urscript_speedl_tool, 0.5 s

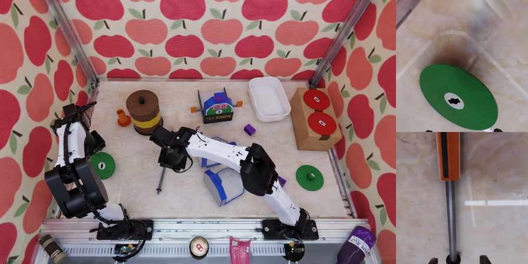R -105 882 368, -27 96 2, 95 27 -16, 33. L -393 843 406, -10 99 10, 70 0 71, 48. Camera 963, 1 86 51, 100 -1 0

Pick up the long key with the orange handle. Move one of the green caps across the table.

speedl(in_tool([-0.026, -0.002, 0.094, -0.14, -0.02, -0.02]), a=5) # right
rq_move(169) # right
speedl(in_tool([0.028, 0.076, 0.007, 0.54, -0.16, -0.74]), a=5) # left
rq_move(127) # left
